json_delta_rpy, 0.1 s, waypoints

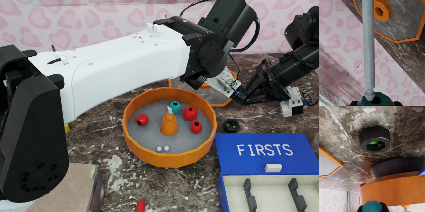R 414 -218 98, 4 68 -74, -98 18 11, 16. L 450 -96 183, 81 -8 -59, -40 66 -63, 34. Camera -56 19 543, 71 -4 -70, -6 -100 0

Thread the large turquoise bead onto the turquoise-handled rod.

{"right": {"position": {"x": -0.2, "y": 0.4, "z": 0.3}, "rotation": {"roll": -0.1, "pitch": -0.2, "yaw": 0.1}, "grip": 0.00}, "left": {"position": {"x": 0.7, "y": -1.8, "z": 3.3}, "rotation": {"roll": -0.7, "pitch": -0.8, "yaw": 0.4}, "grip": 0.24}}
